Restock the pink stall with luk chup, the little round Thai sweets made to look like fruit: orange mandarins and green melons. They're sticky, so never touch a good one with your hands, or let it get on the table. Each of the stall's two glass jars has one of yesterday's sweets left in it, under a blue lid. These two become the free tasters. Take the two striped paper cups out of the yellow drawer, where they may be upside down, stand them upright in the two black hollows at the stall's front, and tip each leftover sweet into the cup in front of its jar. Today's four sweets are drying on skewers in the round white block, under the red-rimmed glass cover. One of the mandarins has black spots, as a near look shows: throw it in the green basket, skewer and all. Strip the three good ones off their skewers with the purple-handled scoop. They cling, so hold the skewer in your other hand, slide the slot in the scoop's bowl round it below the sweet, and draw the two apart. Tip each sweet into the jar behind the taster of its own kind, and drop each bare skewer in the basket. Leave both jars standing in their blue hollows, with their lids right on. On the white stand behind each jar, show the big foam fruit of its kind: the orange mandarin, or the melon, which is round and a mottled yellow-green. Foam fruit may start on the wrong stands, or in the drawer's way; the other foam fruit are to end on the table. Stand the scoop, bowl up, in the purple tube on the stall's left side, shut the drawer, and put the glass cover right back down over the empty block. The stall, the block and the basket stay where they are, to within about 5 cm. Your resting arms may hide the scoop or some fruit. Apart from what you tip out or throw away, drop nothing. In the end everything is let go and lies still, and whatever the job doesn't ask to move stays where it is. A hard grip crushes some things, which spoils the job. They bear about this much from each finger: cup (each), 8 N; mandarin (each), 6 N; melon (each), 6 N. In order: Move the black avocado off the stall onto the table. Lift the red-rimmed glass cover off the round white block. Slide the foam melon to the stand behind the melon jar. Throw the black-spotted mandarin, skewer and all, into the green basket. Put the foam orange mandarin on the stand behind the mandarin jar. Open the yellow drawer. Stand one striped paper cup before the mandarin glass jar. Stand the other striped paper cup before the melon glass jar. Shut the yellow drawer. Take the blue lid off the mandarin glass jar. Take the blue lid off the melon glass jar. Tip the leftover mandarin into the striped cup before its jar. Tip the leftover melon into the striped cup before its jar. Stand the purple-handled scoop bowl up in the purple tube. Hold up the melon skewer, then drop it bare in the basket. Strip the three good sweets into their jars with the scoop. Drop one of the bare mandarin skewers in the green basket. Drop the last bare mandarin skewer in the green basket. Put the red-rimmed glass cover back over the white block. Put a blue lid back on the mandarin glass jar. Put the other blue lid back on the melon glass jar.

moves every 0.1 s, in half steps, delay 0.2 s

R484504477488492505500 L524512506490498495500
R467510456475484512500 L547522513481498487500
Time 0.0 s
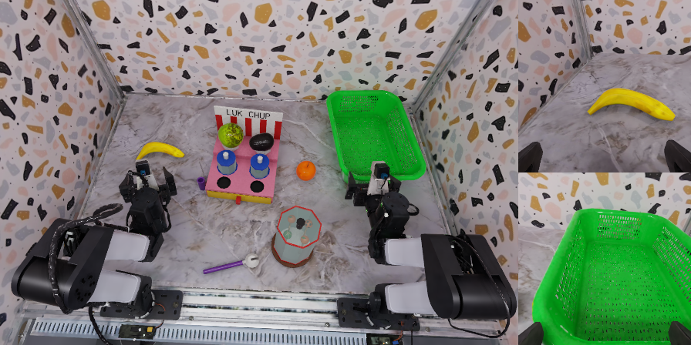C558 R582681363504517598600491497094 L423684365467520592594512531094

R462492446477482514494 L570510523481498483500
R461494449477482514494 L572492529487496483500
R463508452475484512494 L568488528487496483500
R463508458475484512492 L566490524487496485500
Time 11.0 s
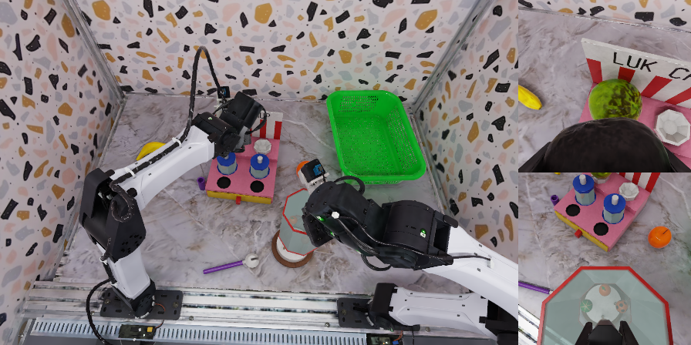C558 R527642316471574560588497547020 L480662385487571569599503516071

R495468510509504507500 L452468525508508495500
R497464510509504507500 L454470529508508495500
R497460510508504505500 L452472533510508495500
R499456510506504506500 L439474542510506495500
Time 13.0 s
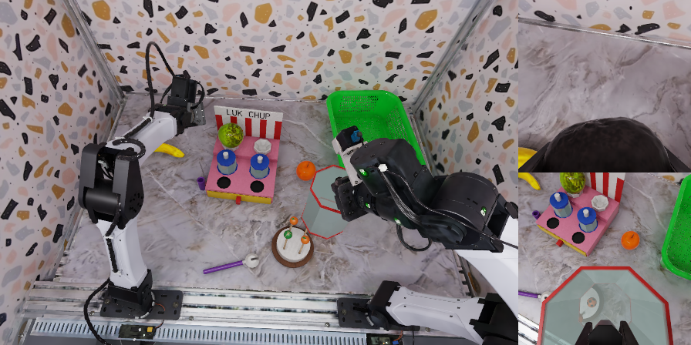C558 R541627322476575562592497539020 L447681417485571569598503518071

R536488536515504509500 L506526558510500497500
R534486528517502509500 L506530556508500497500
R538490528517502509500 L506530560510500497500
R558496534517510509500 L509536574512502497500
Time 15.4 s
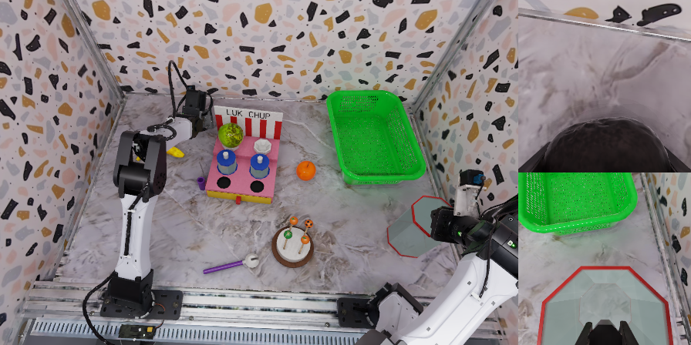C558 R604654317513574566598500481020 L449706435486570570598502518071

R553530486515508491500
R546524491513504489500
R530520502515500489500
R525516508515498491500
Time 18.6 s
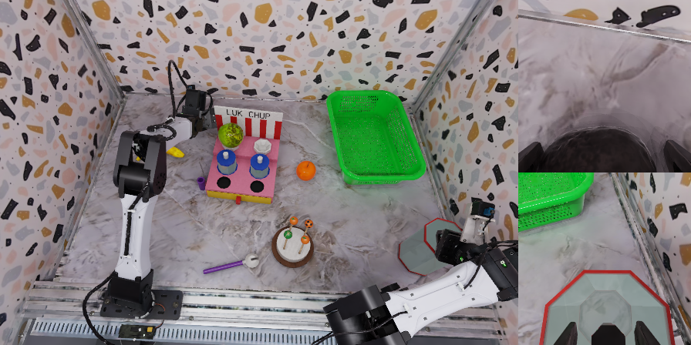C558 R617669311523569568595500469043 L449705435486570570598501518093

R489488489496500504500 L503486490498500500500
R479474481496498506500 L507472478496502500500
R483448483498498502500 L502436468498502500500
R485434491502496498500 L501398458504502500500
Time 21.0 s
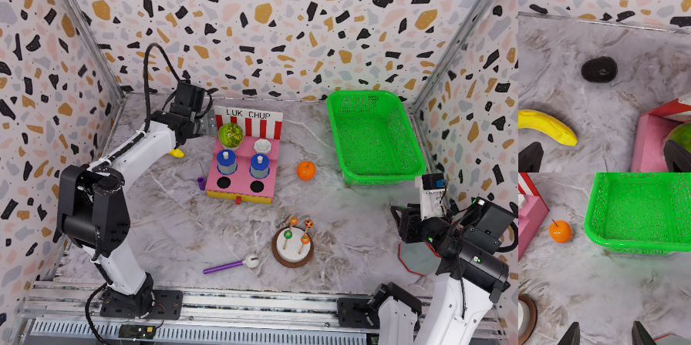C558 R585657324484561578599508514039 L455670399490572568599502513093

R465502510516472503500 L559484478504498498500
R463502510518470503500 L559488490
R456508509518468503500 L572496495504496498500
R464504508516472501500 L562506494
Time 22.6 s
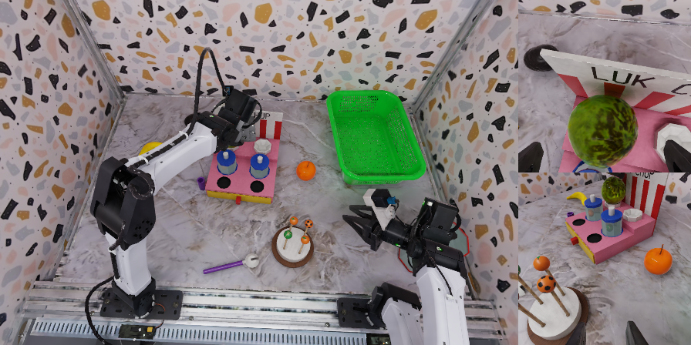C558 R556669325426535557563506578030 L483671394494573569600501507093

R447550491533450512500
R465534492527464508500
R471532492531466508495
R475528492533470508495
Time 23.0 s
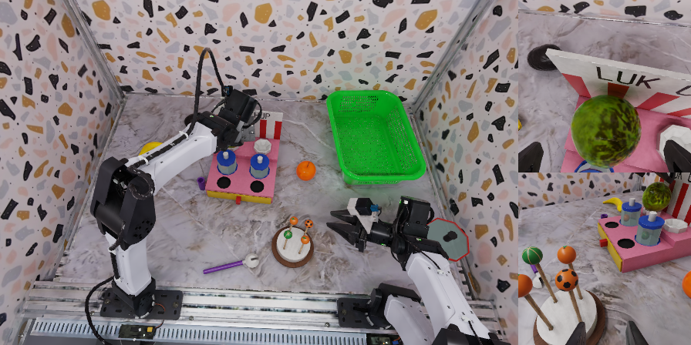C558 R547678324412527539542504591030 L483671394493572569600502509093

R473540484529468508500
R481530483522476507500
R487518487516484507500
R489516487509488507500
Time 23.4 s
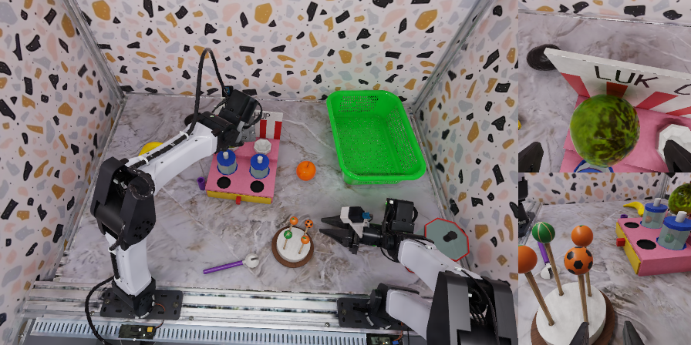C558 R544686323406521528528498596026 L483671394493572569600502508093

R489524485499490508500
R489524483494490506500
R491518485494492506500
R491516485494492506500
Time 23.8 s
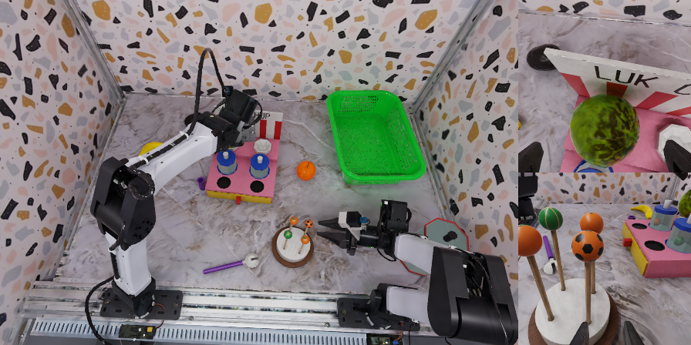C558 R543689322405519524524495597026 L483671394493572569600502508093

R491516485492492507500
R491516487492492507500
R493512488494494504500
R493504492496496504500
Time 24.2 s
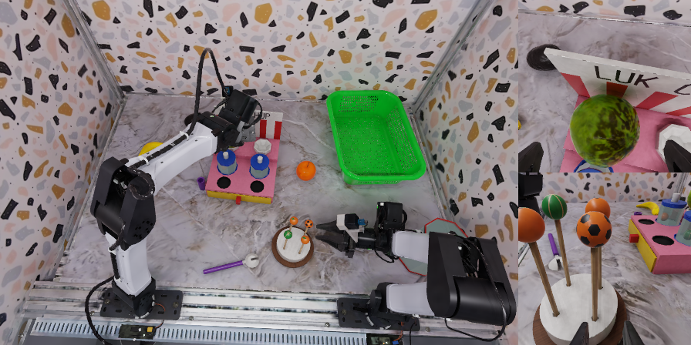C558 R542692321404518521521498598026 L483671394493572569600502508093

R496498494498496504500
R496498494498496504500
R496498494496498504500
R496498494496498504500
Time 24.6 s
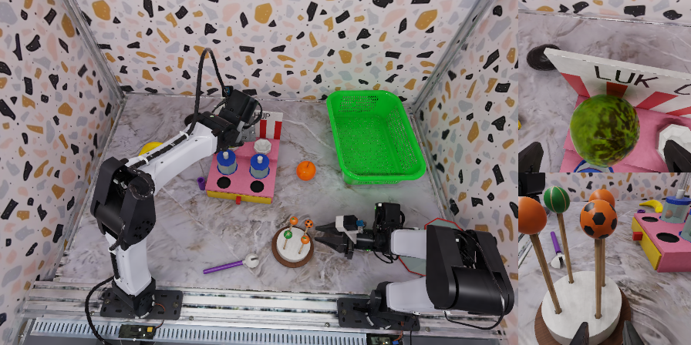C558 R542693321404518520520498598026 L483671394493572569600502508093

R495498492494498504500
R497500492494498504500
R498500494494500502500
R500502496
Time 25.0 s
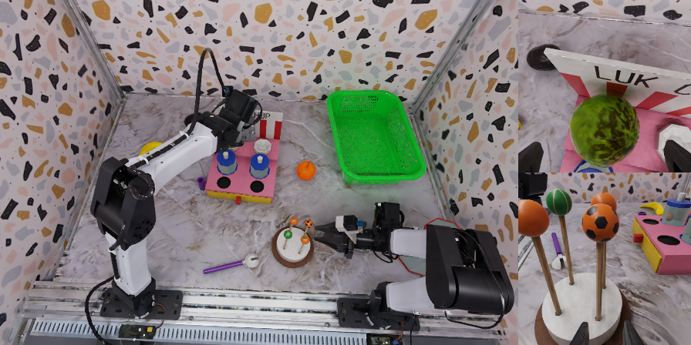C558 R541693320403518519519498598026 L483671394493572569600502508093

hold
hold
hold
R495494508 L501518514504500498500
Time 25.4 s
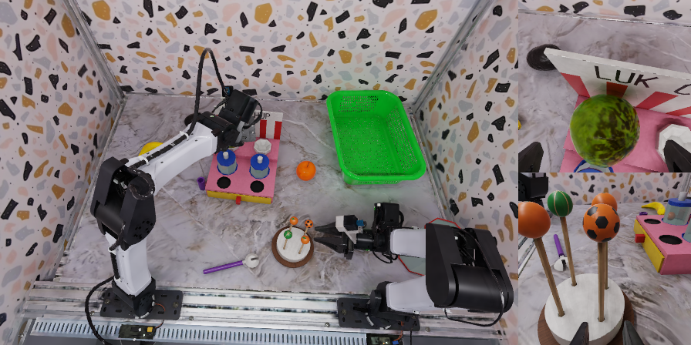C558 R541693320403517519519500598026 L483671394493572569600502508093

R489488517502504502500 L502538528506500496500
R483486517 L500554530506500496500
R481484519506504500500 L500568524500502500500
R484484525508504497500 L493562522
R484486527510506497500 L492550525
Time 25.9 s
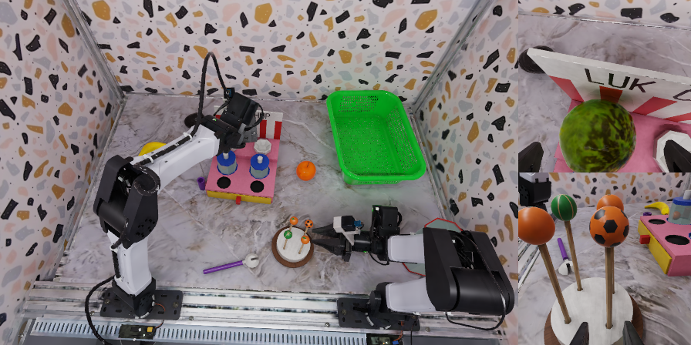C558 R539693318403515517518504598026 L485675396494571570600500508093

R484490525510508495500 L489544523500500500500
R482494525508510495500 L487546519
R481500521506508496500 L489538511
R481508515502506496500 L490528507
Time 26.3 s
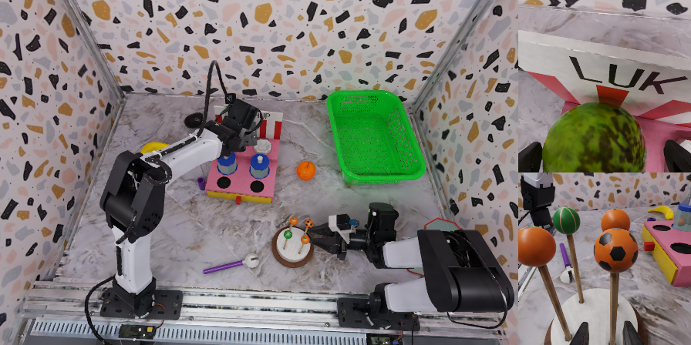C558 R536691319402514516516504599026 L484681399494571570600501508093

R487506517504508496500 L492518505
R495500520506508496500 L492514505
R501496522510510495500 L490516503
R503498520508508495500 L490516503
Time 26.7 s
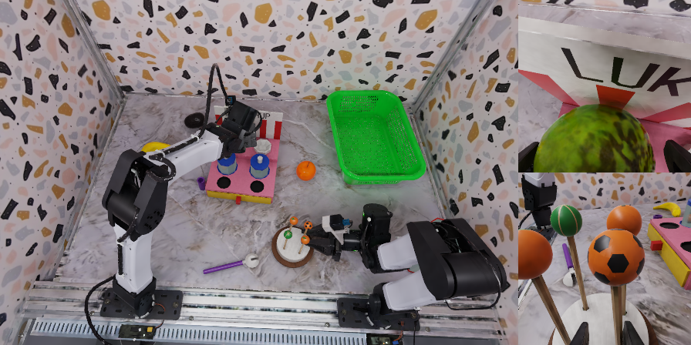C558 R532693318402515514515507599026 L484684400494571570600501508093

R503498520510508497500 L490514501496500500494
R501498518510508497500 L494510502498500500494
R501498516508506497500 L498506500498500500488
R503500510504504498500 L500504498498500500488
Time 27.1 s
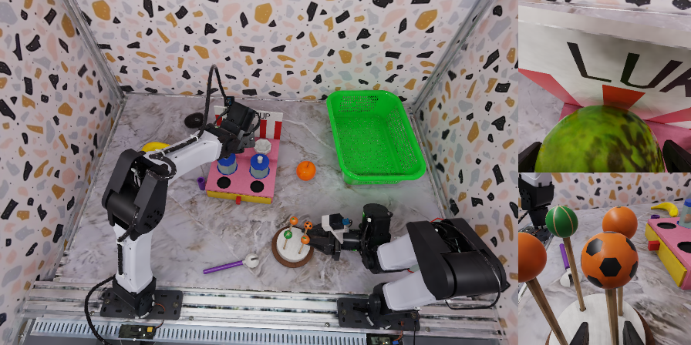C558 R532692319402516516517505598026 L483685400494572570600501508090

R500502504 L500502498498500502488
L502502498498500500488
L502502498498500500491
L502502498498500500494
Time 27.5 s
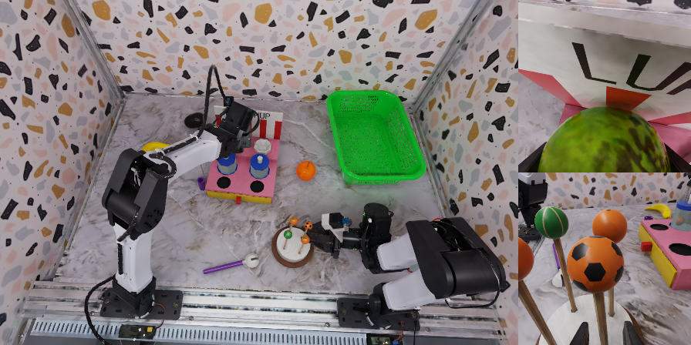C558 R532692320403516518519503598026 L483685400494572569600501508075

hold
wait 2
R500500500500500500494 L502500498500500500506
R500500500500500500494
R500500500500500500488
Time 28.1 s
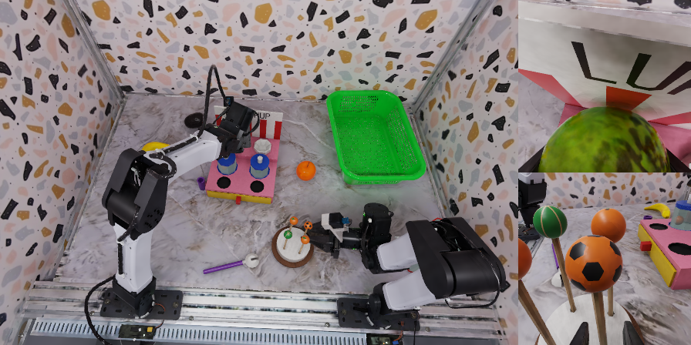C558 R532692321403517518519503598025 L483685400494572569600501508071

R500500500500500500489
R500500500500500500491
R500500500500500500494
R500500500500500500495
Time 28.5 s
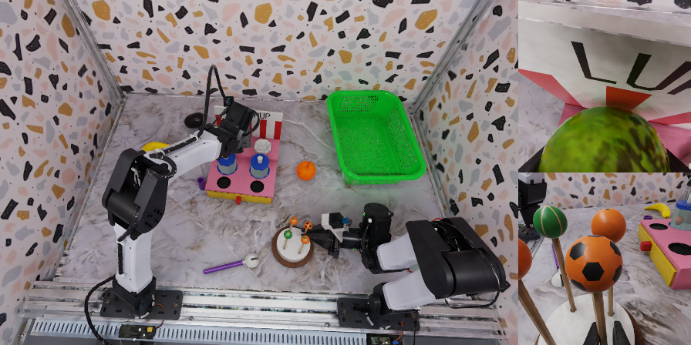C558 R532692321403517518519503598009 L483685400494572569600501508071

hold
hold
hold
R500500498500498500504
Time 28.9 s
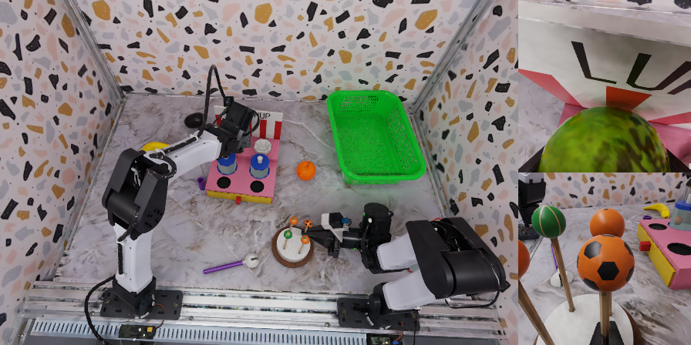C558 R532692321403517519519502598004 L483686400494572569600501508071

hold
hold
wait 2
R502496496494500500500
R502492494490500501500
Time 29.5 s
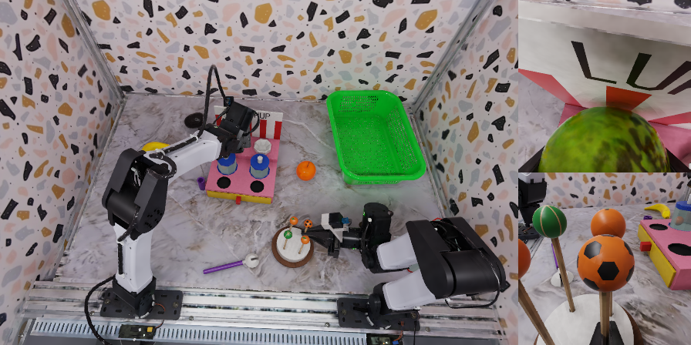C558 R532692321403517518519502598004 L483686400494572569600501508071

R502486494490502501500
R502482496490502501500
R502478496490502501500
R502476498488500501500
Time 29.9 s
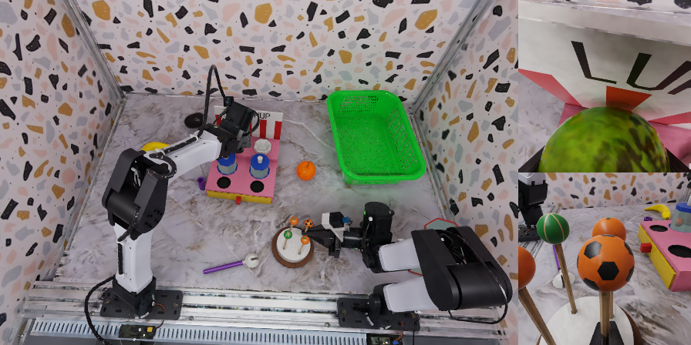C558 R532691320403517518519503598004 L483686400494572569600501508071

R502476500490500501500
R502480500492500501500
R502484500496500500500
R502482502500500502500
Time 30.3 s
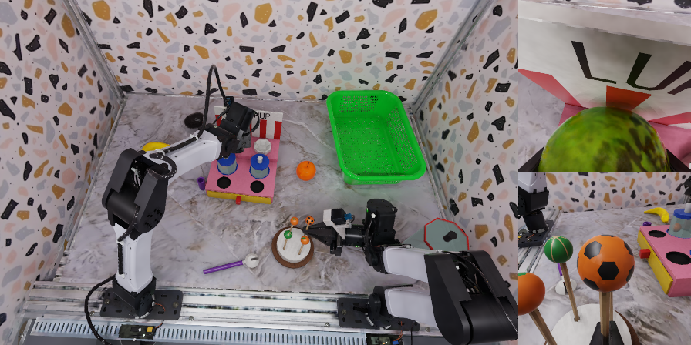C558 R532686320403517518519504598004 L483686400494572569600501508070

R500478506504500502500
R501476508508500501500
R501478508508500501500
R503484508506500502500
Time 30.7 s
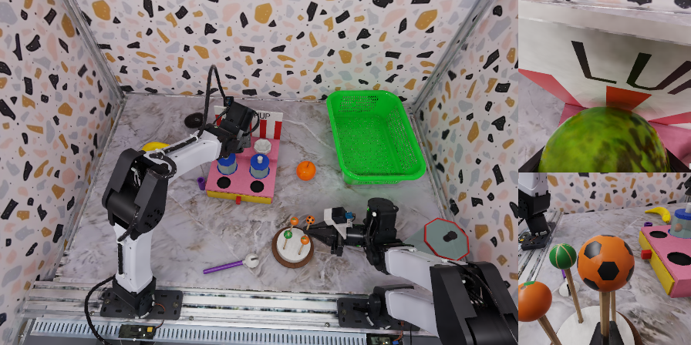C558 R532685320403518518519505598004 L483686400494572569600501508070

R503488508
R500488506
R500488506
R500488506
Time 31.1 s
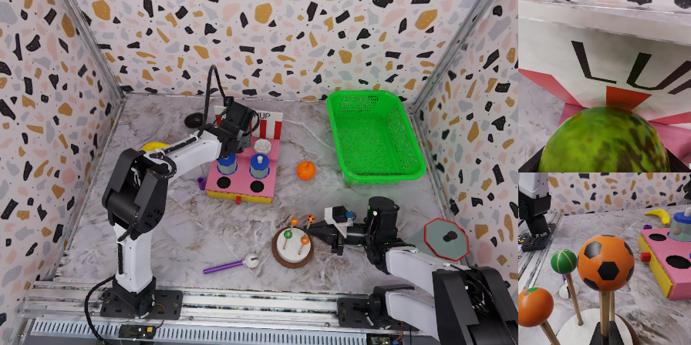C558 R532684320403518518519505598004 L483686400494572569600501508070

R500490506
R500492504
R500496502
R500496504
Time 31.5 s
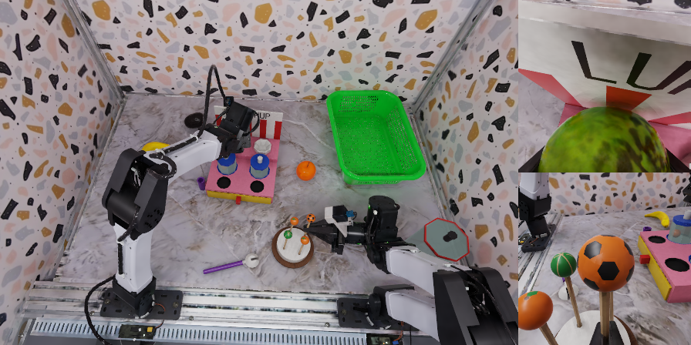C558 R532683320403517518518504598004 L483686400494572569600501508070

R500496502
hold
hold
hold
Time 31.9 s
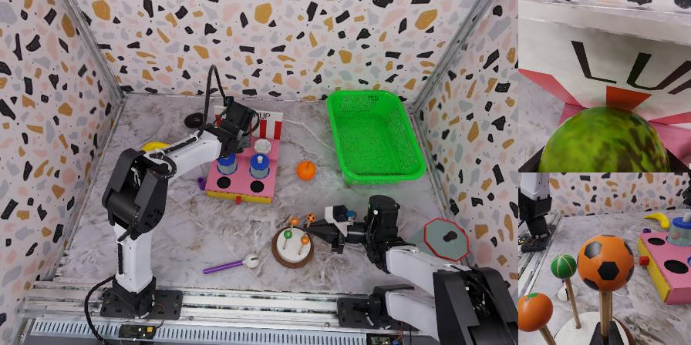C558 R532682320403517518518503598004 L483686400494572569600501508070

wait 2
R507496510496502498500 L496496496498500502500
R513492517494504496500 L494490494496500504500
R522476537498506494500 L499480490494500504500
R529466546500506494500 L505468488
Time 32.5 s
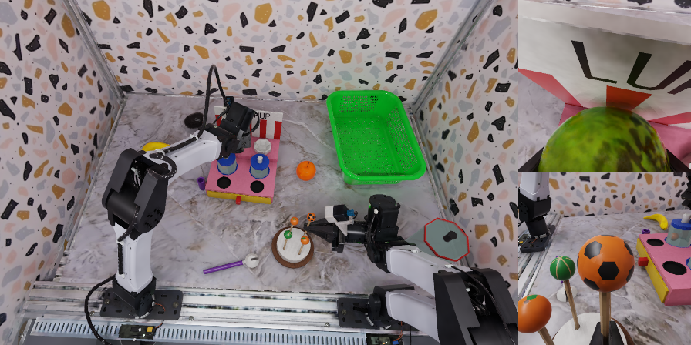C558 R533681322403517518519502598004 L483686400494572569600501508070

R527468542500504494500 L509462489
R529472542498504494500 L527462490500496498500
R529482542494504494500 L544460495506492496500
R533480550494506494500 L552462499508490495500
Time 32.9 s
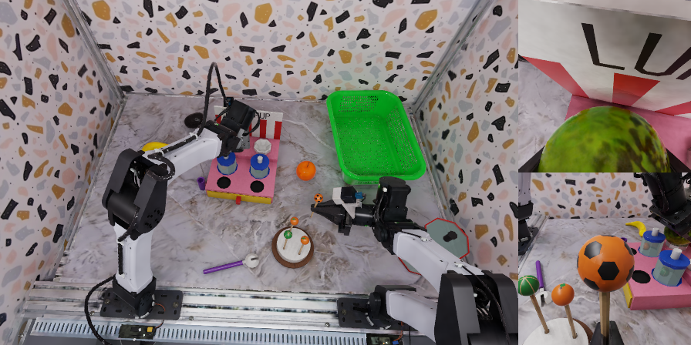C558 R537673331405518524523495597004 L482685398491575565600505508070

R524490530494502496500 L538474503508490497500
R526492532496502494500 L542484501506490498500
R531494538494502494500 L554484498506492498500
R538486556495504492500 L572478499508492497500
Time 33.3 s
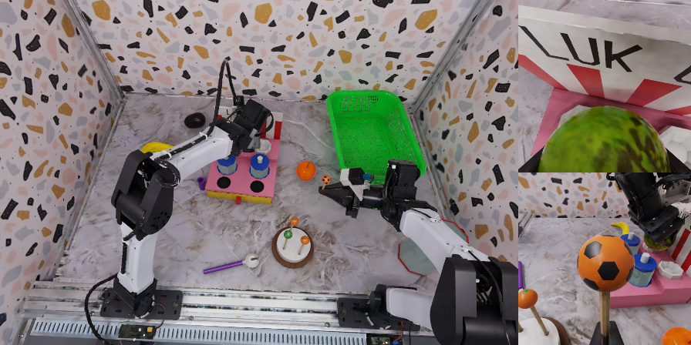C558 R542667340406520528527491596004 L489682396491575565599504509070

R529494538496504494500 L560478498510494497500
R530502534493504492500 L552478503510496495500
R535508540491506491500 L545482507508496495500
R546506561491508487500 L553478515510498493500
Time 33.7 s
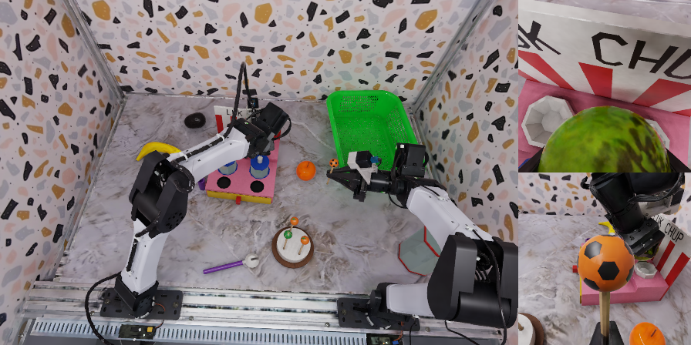C558 R547662350407522531529487595004 L499682394490575565599504511070

R537510546491506489500 L543478515510498495500
R539518542489506487500 L533488510510498495500
R541524543487506487500 L523496511510498495500
R552522557487508485500 L517500517510496495500
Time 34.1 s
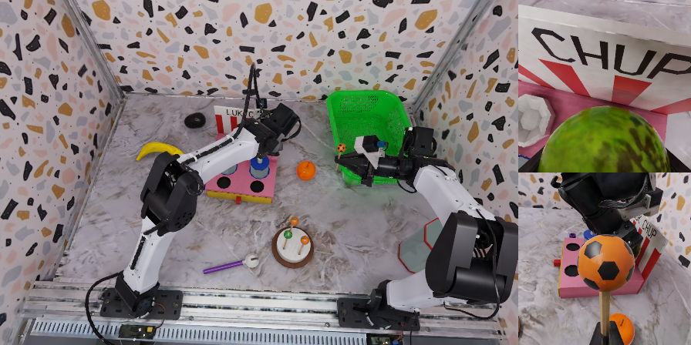C558 R553660359410525535531484594004 L505682394491575566599503511070

R539524540487506489500 L515500519510496495500
R540528535485506487500 L511502519510496495500
R545532537483504487500 L509502517508498495500
R558534552483506483500 L507504518508498497500
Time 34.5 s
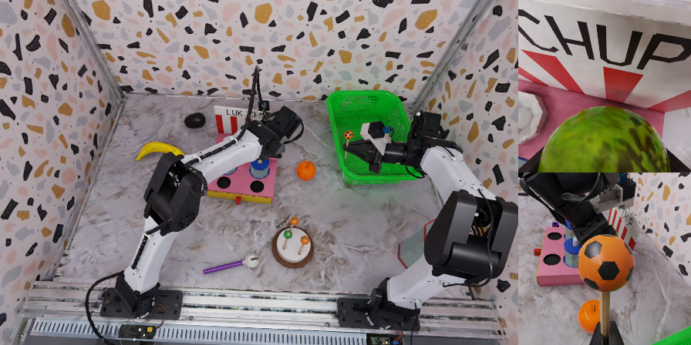C558 R560659369413531538534481592004 L507684394490574566599503511070

R542536531483504487500 L505504516508498497500
R545548515479504487500 L507502514508498497500
R551558511473502488500 L507498514508498497500
R563564518473502486500 L507498512506498498500
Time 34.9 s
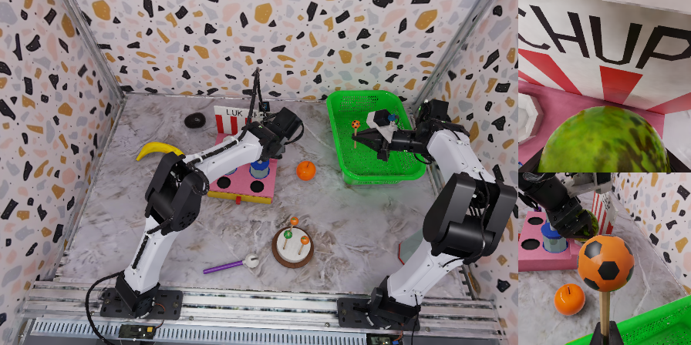C558 R568660378416537540535479591004 L507685394491574567599503511070

R562578502469502488500 L505498512
R549582479465500490500 L505498512
R538576467466498494500 L505498510
R530566470470498496500 L507498508
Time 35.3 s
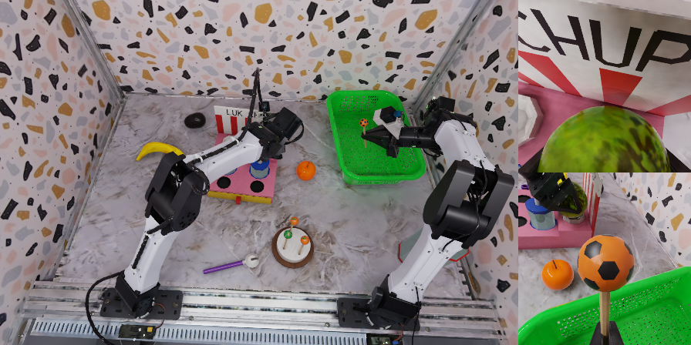C558 R578666384420545540536482592004 L507685395491573567599502511070

R520554471474496498500 L504498506
R514548471476498500500 L502498504
R512544473478498501500
R510542475478500501500
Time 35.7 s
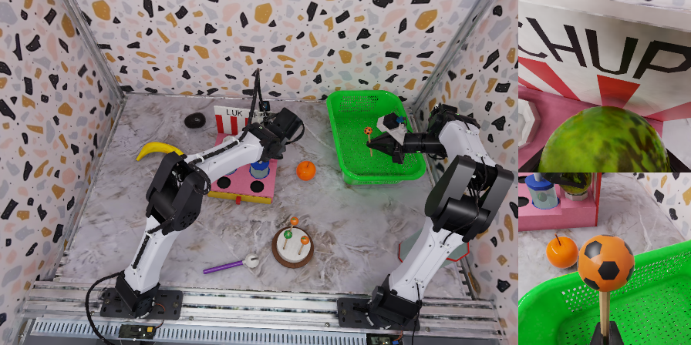C558 R584673382422551536535488593004 L508685396490572569599502512070

R511542477478500503500 L502496500
R509540477480500503500 L502496500
R507538478480500503500 L502496500
R507538478480500503500 L502498498
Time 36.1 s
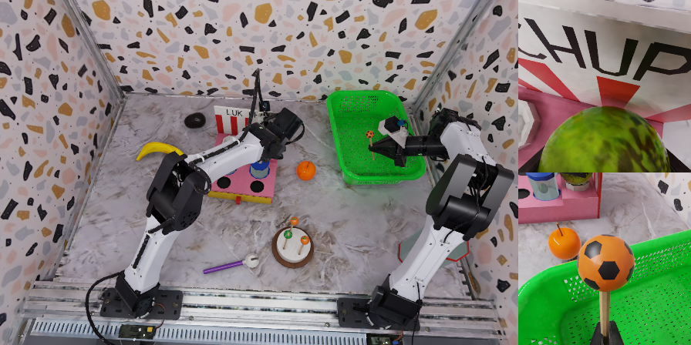C558 R586676381423553535535490593004 L508686396490572569599502512070

R505536478480500505500 L502498498
R501532478480500505500
R499528478482500505500
R495524480482500505500
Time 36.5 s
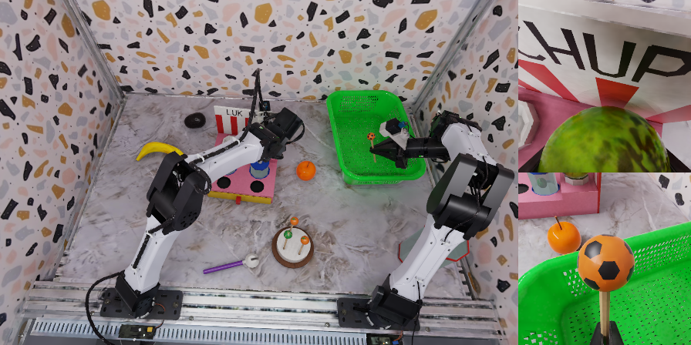C558 R587678380423554535536492593004 L508685396490572569599502513070

R495524480482500505500
R495524478482500505500
R495522480484500505500
R497516484488500503500
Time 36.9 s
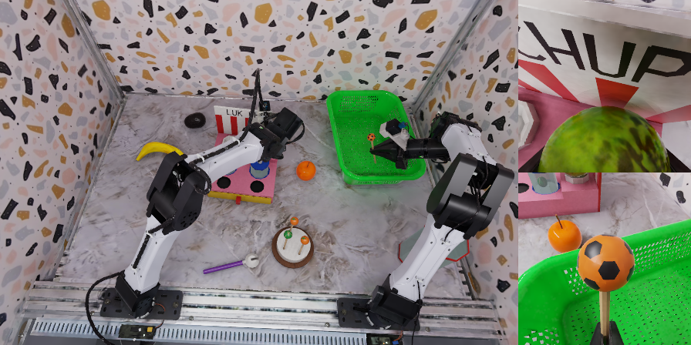C558 R588679380423554534536493593004 L508685396490572569599501513070

R497510488492500503500
R498506494
R498504498
hold
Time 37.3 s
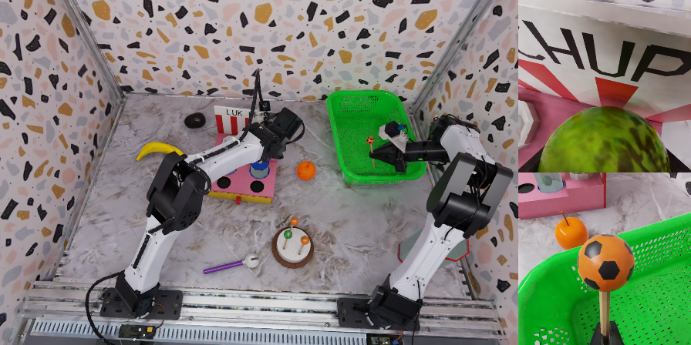C558 R587681378422555531536499593004 L508685396490572569599501512070

hold
hold
hold
R500500502502500500523 L500498500500500500524
R500498502502500500523 L500498500500500500524
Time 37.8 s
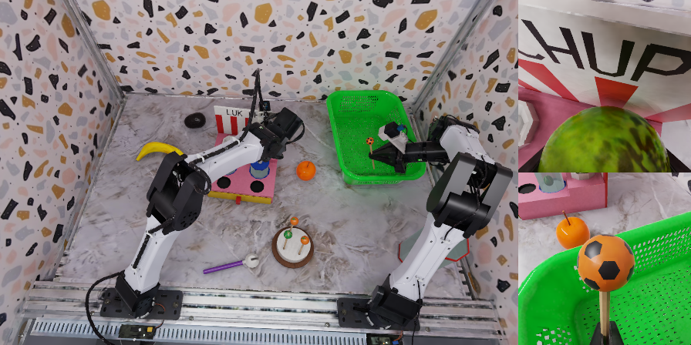C558 R587682378422554530536500593004 L508685396490572569599501512070

R500500502502500500514 L500498500500500500514
hold
hold
hold
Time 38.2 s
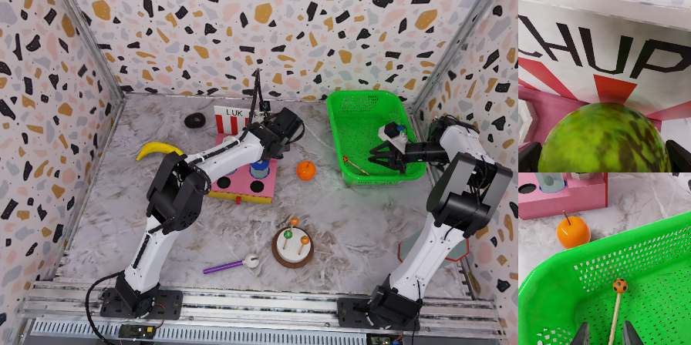C558 R587682378422554530536501593026 L508686396491573568599501512093

hold
hold
L497486488498500504500
L494474474496500506500
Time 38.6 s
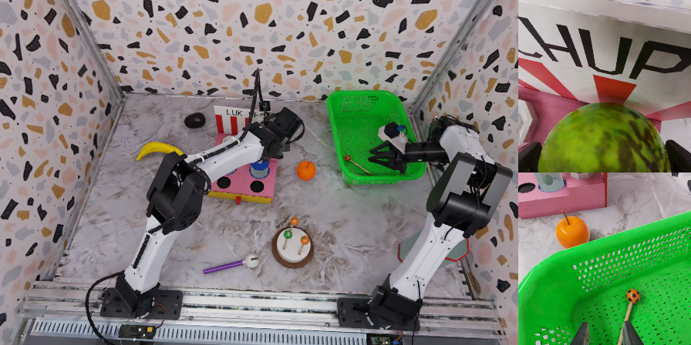C558 R587682378422555530536500593026 L508685396491573568599501512093

L496448464496500506500
L497426456
L498426464
L512428467506502498500
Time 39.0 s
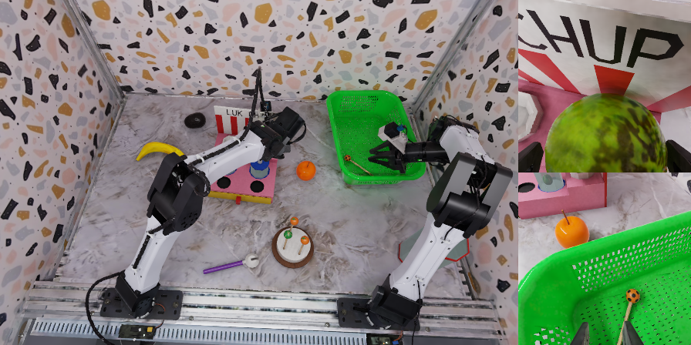C558 R587682378422555530536500593026 L508684393490574566599504511093

L526436468508504497500
L548458463508508497500
L565474458508510497500
L563494460504510500500
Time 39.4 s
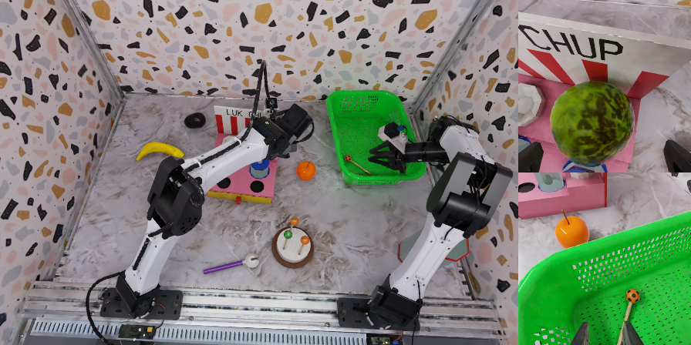C558 R587682378422555530536500593026 L511677389492574566600503509093

L562516466504510502494
L560540472502508504494
L564556474502508504495
L567560476502508504495
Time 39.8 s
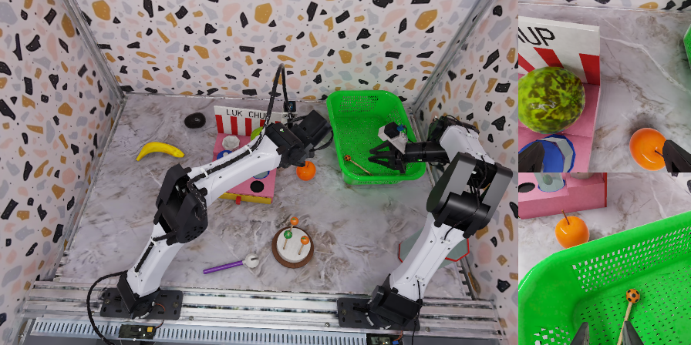C558 R587682378422555530536500593026 L525672381501572569600498501090

L563552478504508502500
L551542485506506500500
L541534489506504500500
L526524498506502500500
